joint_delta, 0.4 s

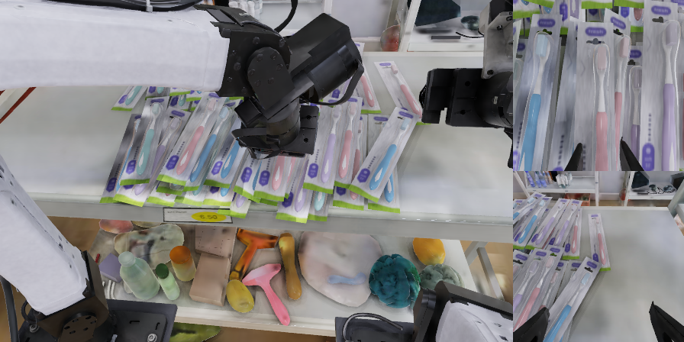R joints -18 44 44 -33 -16 -9, 273 -267 138, 85 2 -52, 1 -100 -1, 92. L joints -56 90 71 -49 -26 -46, 260 -25 57, 56 -3 -83, -8 -100 -2, 31. Camera -146 -46 417, 69 11 -72, 10 -99 -5

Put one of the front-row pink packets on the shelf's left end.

L501506486516502501501
